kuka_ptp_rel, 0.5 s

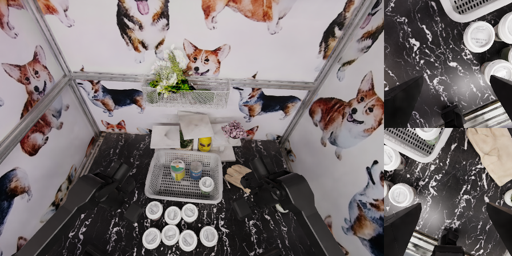R joints 21 63 76 -89 -1 -3, 171 -235 241, 22 10 -97, 41 -91 0, 82. L joints -25 62 64 -80 0 2, 167 224 190, 18 -9 -98, -47 -88 0, 82. Camera -91 -11 893, 69 -1 -72, 1 -100 3

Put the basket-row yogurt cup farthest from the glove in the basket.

R: GRIP(82.3)
L: PTP_REL {A1 -8.94, A2 1.37, A3 -14.68, A4 23.18, A5 1.40, A6 3.64}
L: GRIP(83.1)
